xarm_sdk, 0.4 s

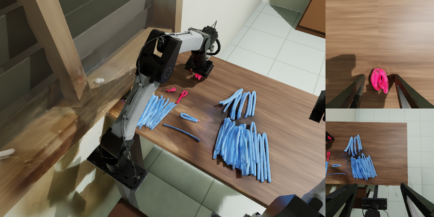R 270 -261 308, 48 2 -88, 2 -100 -1, 92. L 540 186 14, 31 1 -95, 0 -100 -1, 62. Camera -191 -83 734, 52 33 -79, 54 -84 0
right.set_servo_cartesian([270.0, -260.8, 307.8, -179.5, -28.6, 1.0])
right.set_gripper_position(850)
left.set_servo_cartesian([539.9, 185.7, 14.3, -179.6, -17.8, 0.1])
left.set_gripper_position(576)

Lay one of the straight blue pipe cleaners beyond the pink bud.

right.set_servo_cartesian([270.1, -260.8, 308.0, -179.5, -28.7, 1.0])
left.set_servo_cartesian([543.2, 185.9, 17.2, -179.5, -18.3, 0.2])
left.set_gripper_position(580)
